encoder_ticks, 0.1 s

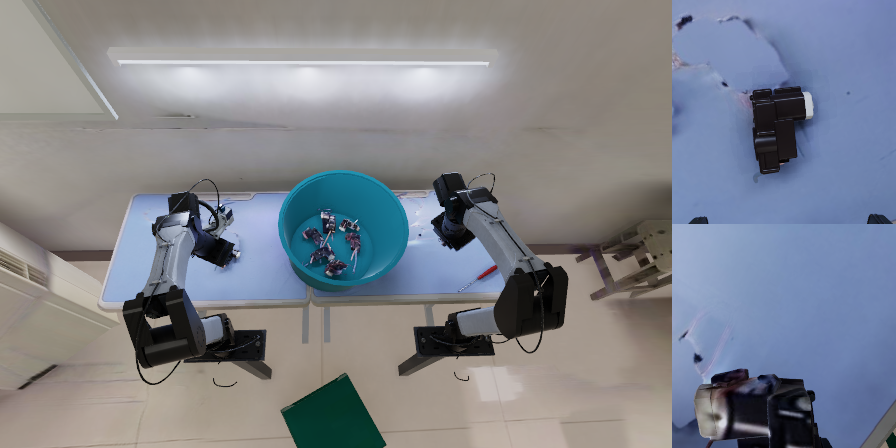R joints 10 80 63 -68 14 68, 250 -305 132, 13 -21 -97, -85 -53 0, 24. L joints 12 72 50 -58 8 36, 232 337 101, 20 -10 -97, -41 -91 1, 72. Camera -175 41 991, 49 -3 -87, -2 -100 2
2165,2956,2762,1277,2203,2817,24,2185,2872,2620,1391,2139,2455,72

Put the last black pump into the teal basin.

2165,2956,2762,1277,2203,2817,0,2220,2866,2609,1401,2152,2487,72
